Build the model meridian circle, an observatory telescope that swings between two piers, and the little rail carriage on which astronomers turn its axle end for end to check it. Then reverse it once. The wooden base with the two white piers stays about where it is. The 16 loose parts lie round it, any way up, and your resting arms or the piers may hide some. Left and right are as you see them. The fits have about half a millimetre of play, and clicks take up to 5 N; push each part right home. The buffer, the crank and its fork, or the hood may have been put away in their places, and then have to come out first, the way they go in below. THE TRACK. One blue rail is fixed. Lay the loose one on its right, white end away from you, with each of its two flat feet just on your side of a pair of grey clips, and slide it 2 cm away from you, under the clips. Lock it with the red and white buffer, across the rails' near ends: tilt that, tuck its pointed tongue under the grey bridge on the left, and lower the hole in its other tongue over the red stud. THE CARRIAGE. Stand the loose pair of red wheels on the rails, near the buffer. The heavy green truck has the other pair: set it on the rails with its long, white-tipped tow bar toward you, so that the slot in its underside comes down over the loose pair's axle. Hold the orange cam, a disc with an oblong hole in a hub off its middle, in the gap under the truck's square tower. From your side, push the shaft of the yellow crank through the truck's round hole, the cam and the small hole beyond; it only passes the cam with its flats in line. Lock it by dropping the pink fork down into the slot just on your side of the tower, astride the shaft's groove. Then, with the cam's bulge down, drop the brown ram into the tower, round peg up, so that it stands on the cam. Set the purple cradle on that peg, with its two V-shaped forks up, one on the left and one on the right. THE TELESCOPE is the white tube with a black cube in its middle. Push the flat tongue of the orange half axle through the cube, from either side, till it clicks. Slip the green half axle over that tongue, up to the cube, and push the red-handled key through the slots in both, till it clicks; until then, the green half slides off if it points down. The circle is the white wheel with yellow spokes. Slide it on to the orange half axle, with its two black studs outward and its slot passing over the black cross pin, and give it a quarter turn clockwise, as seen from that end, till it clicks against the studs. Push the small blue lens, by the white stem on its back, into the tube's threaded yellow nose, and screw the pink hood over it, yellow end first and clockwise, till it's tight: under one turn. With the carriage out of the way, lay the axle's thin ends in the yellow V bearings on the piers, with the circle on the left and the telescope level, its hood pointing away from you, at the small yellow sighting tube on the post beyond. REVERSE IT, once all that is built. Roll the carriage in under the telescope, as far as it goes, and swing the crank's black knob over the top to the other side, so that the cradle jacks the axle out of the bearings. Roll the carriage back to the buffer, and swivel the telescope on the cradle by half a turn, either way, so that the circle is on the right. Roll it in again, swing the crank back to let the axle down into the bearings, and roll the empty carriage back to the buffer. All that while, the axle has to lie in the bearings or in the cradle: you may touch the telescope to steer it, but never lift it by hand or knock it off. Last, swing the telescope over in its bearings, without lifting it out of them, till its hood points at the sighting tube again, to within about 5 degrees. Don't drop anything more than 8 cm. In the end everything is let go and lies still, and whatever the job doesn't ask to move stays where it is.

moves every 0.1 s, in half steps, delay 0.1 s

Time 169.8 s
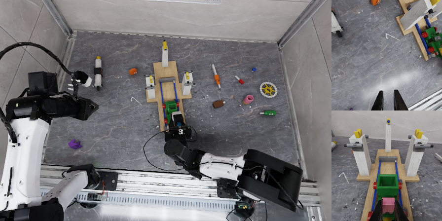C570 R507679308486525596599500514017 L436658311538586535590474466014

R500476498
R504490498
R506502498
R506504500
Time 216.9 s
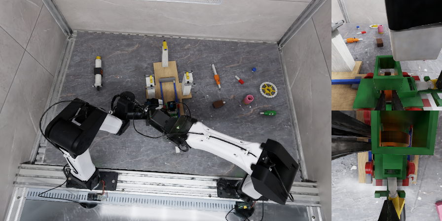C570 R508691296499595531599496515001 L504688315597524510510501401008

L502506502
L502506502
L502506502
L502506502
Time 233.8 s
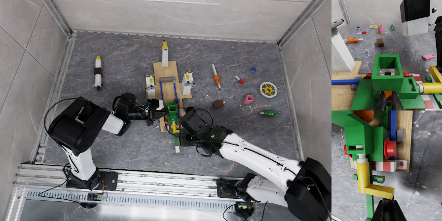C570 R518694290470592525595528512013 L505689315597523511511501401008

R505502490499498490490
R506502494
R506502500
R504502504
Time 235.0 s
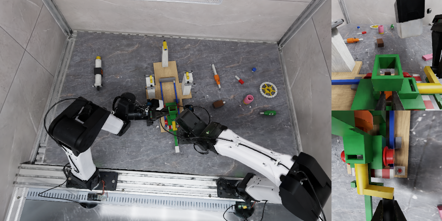C570 R517694293475594525597522512013 L505689315597523511511501401008

R495492514504498506490
R497492514504498504490
R497492514504498504490
R495492514504498504490
R497492512504500504490
R495492514504500504490
R495492512504500504490
R495492512504500504490
R495492512
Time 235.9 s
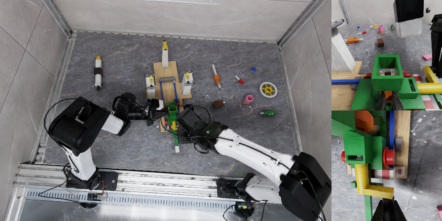C570 R517694293475594525597523512013 L505689315597523511511501401008

R495494510
R495494510
R495494508
R495494508
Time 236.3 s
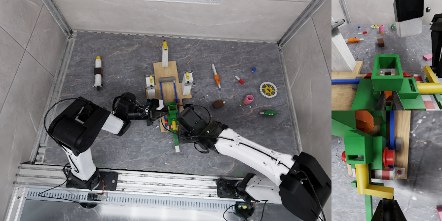C570 R517694293475594525597523512013 L505689315597523511511502401008

R495494508
R495494508
R495494508
R495494508
R497494508
R496496506
R496496506
R496496506
R496496506
R496496506 L502500496
R496496506 L502500496
R496496506
R496496506
R496496506
R496496506
R498498502500500500490 L500500498
R502500500 L500500502500500500493
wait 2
L500500502500500500514
L500500502500500500505
hold
R503504492
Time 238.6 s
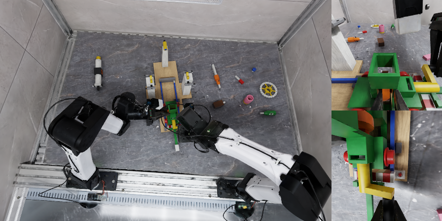C570 R517694295474593526596524512013 L505689316597523511512500401015

R503504492
R503504492
R503504492
R503504492
R503504492
R503504492
R503504492
R503504492
R503504492
R503504492
R503504492
R503504492
R503504492
R503504492
R503504492
R504504494
R504504494 L484494499
R504504494 L466492498500500500500
R504504494 L440484496496498502500
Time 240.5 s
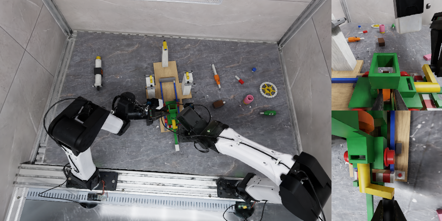C570 R517693295474593526596524512013 L504689316597523512512501401014

R504504496 L416476496492494505500
R506504496 L400466497483484509500
R506506494496500496490 L397466511477470516500
R507508489494498496490 L397472523471458522500
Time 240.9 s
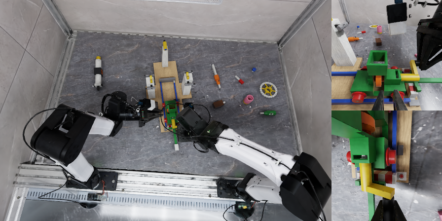C570 R517693295473592528596524512013 L496683313597524510511498401013

R507508489494498496490 L398484525466452528500
R507508489494498496490 L394500528460448533500
R507508489494498496490 L390508530456444535500
R507508489494498496490 L388506532456442535500
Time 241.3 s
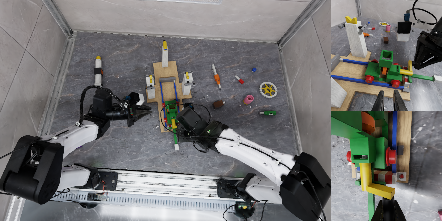C570 R517693295473592528596524512013 L485675313593532520525487404013

R507508489494498496490 L388498528458442535500
R507506489494498496490 L385494520458442535500
R507506491494500496490 L383492512458442535500
R505506492496500496490 L380492502456442537500
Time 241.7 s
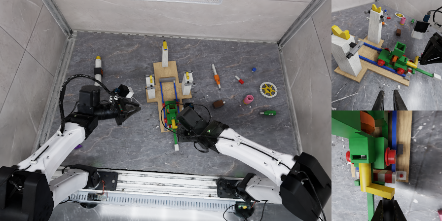C570 R517693295473593527596524512013 L473670315583546531545477414013

R504504496 L379490492456442537500
R504504496 L379488486456444537500
R504504496 L378488480456444535500
R504504496 L380488480456446535500
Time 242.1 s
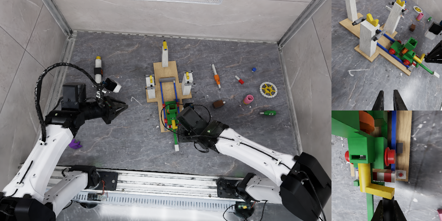C570 R517693294473593526596524512013 L461665315570561537564470429013

L388492480458448533500
L402496481466456530500
L411500482470460528500
L417502486472464526500
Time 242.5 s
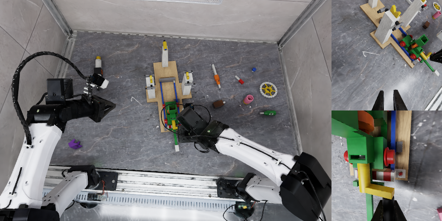C570 R517693294473593525596524513013 L451660313558572538577467445013

L421500491476466524500
L425502493480468523500
L433506493481472521500
L435504495483474521500
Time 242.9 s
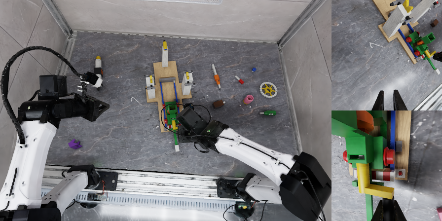C570 R517694294474593525596524512013 L446659312551578536583467455013

L436502496485474519500
L436502498485474519500
L436500496485474519500
L442502496487476519500
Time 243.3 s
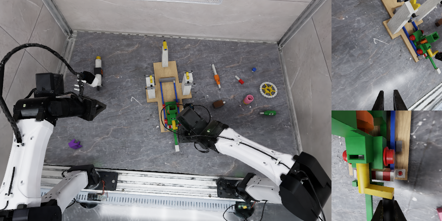C570 R517694294474593525596524512013 L443658312547581534585467460013

L448506498491478517500
L452508497493480517500
L452508499493482517500
L454508499493482517500
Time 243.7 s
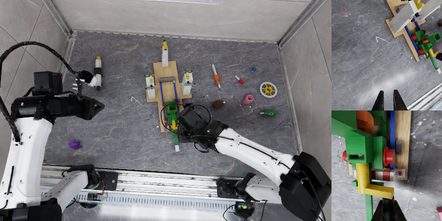C570 R517694294474593525596524512013 L442658312546582534587467462013

L454506499495482514500
L460504499495486512500
L472504500497490510500
L484502499499496508500
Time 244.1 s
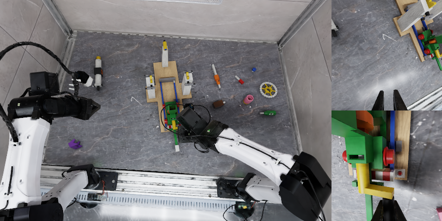C570 R517694294474593525596523512013 L437658312540585535590470468013

L494502500
L498502500
hold
hold
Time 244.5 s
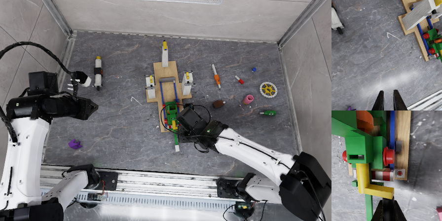C570 R517694294474593525596523513013 L436659311537586535591473470013

hold
R500500500500500500508
hold
hold
hold
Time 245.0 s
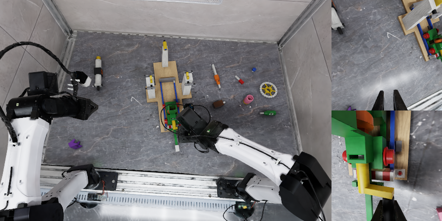C570 R517694294474593525596523512013 L436659311537586535592473470013

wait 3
R496490500500500494500
R494478500499500490500
R488468501501500486500
R484464499503500484500
R476468496503500484500
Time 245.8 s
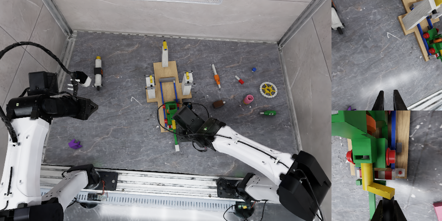C570 R516690294480595525598517512014 L436659311537586535592473470013

R472474494501500484500
R467482492501500484500
R465488492501500484500
R463498493501500486500
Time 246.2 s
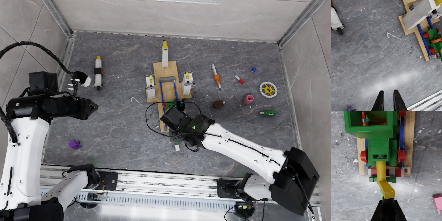C570 R511686294489596527599508512014 L436659311537586535592473470013

R463504493501500486500
R467514492501500484500
R469520492501500484500
R481516493501500488500
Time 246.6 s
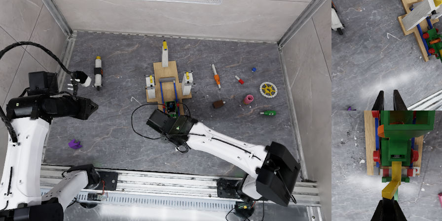C570 R505687293497596528599499513014 L436659312537586535591473470013

R488516495501502490500
R490516497499502490500
R488520497499500490500
R494518494499500492500
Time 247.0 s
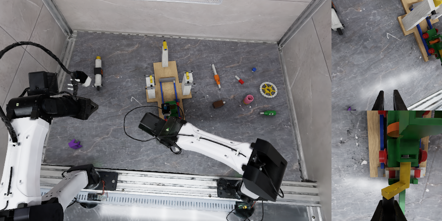C570 R502690293503596528599493512014 L436659312537586535591473470013

R498514496500500494508
R498514498500500494500
R498518498499500492500
R498522496499500492500
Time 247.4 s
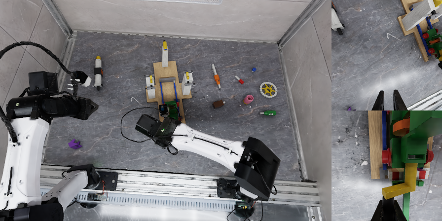C570 R501692293506596529599490512014 L436659312537586535591473470013

R500518498499500492500
R500510498
R500504498
R502502496
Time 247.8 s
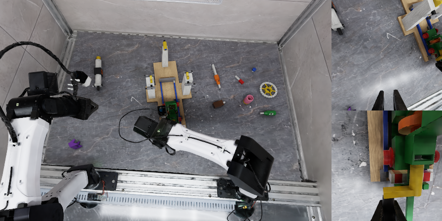C570 R501694293509595529598487512014 L436659312537586535591473470013

R502502496
R502502496
R502502498
R502502498
R502502496
R500502498
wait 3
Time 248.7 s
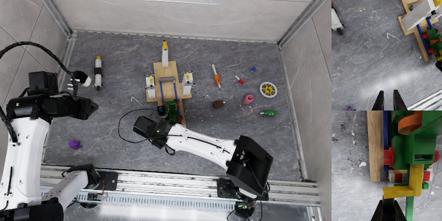C570 R501694293510595529598486512014 L436659312537586535591473470013

hold
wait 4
R500502498500500500514
R500502498500500500513
R500500498500498502508
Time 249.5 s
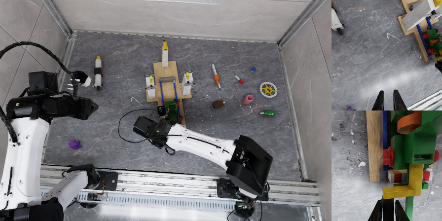C570 R501695292511595529598485512022 L436659312537586535591473470013

hold
hold
hold
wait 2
R498496500
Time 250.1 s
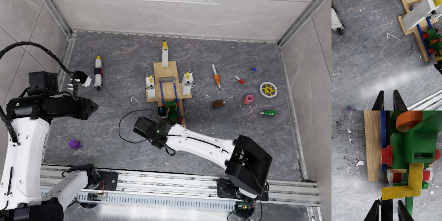C570 R502695292511595528598485512026 L436659312537586535591473470013

R496494500
R496492500
R498492500
R498494500
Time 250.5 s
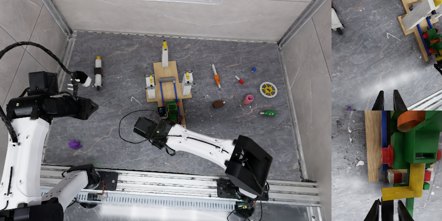C570 R501695292511595529598485512026 L436659312537586535591473470013

R498496500
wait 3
R498486496
R497470492
R507450489498498500500
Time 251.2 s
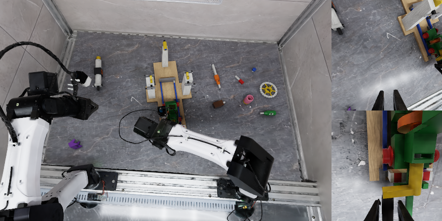C570 R501694292510595529598486513026 L436659312537586535591473470013

R519432491494498498500
R546430493490496497514
R566436493483494491514
R578450493481492487507
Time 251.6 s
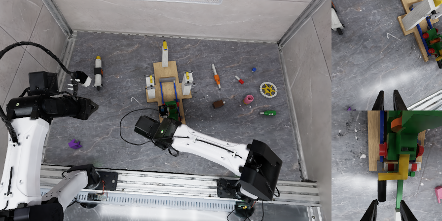C570 R504686290509596527598487515036 L436659312537586535591473470013

R588462490477490486500
R591470484475488486500
R593476479473486486500
R598484475467484484500
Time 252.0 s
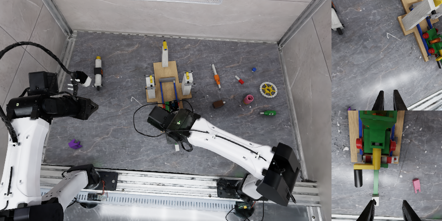C570 R515678290511597520597485520039 L436659312537586535591473470013

R598490471463482487500
R588496470463484489500
R575522481457480493500
R562544492454478495500
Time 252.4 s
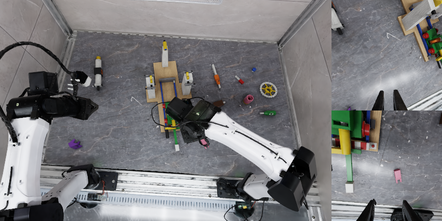C570 R529676289514599508595485528039 L436659312537586535591473470013

R542544495462482497500
R528554496466482498500
R516556497470484500500
R512558501472488502500
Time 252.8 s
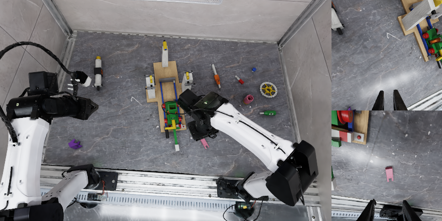C570 R535681290514599494592489537039 L436659312537586535591473470013

R511554507476492502500
R508544505480494503500
R506538502482494503500
R508534499482496503500
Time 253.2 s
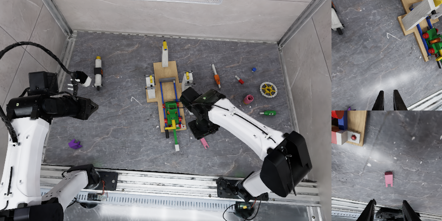C570 R537687291513598487591494542039 L436659312537586535591473470013

R508536499484496501500
R510536497484498501500
R510536495484498499500
R510534495482498499500
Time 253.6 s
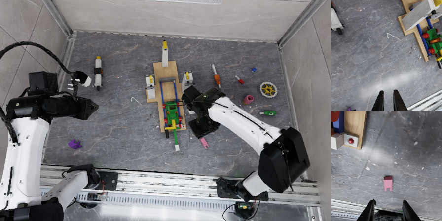C570 R537690293511598485590497544039 L436659312537586535591473470013

R508528495484500499500
R508522493486500499500
R505516492488502499500
R505514492490502499500
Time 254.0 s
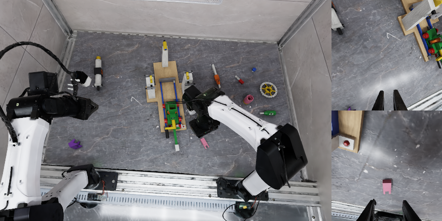C570 R538692293511598483589498546039 L436659312537586535591473470013

R505514492490502499500
R505514492490502499500
R505514492490502497500
R505510492492502497500
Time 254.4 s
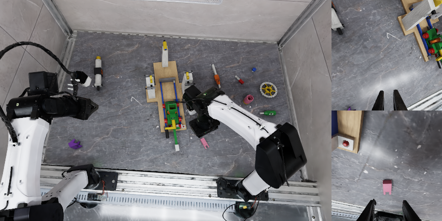C570 R538692293510598481589500545039 L436659312537586535591473470013

R503504492
R504498494
R504498496
R504498496
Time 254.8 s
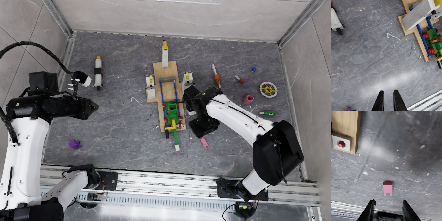C570 R538694293511597479589500545039 L436659312537586535591473470013

R504498496
hold
hold
hold
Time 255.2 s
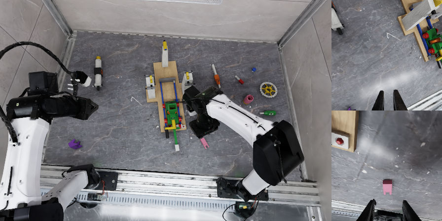C570 R538694292511597478589500545039 L436659312537586535591473470013

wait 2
R502516496
R501530490500498500500
R500530494
R494530500
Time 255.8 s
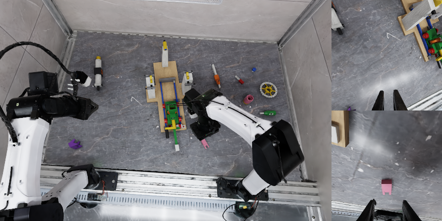C570 R540696289513596475589499545039 L436659312537586535591473470013

R490530505504498504500
R492530503
R490528505
R490522507
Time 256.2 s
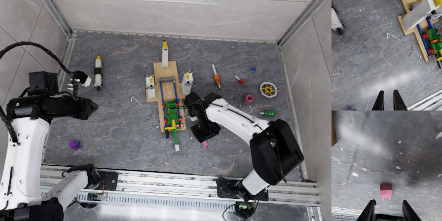C570 R541700288513596475589499545039 L436659312537586535591473470013

R488522507
R490522507
R490522505
R490520505
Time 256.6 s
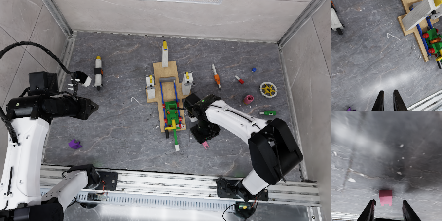C570 R541702288513596475589499545039 L436659312537586535591473470013

R490518505
R490514507
R490512507
R488510507
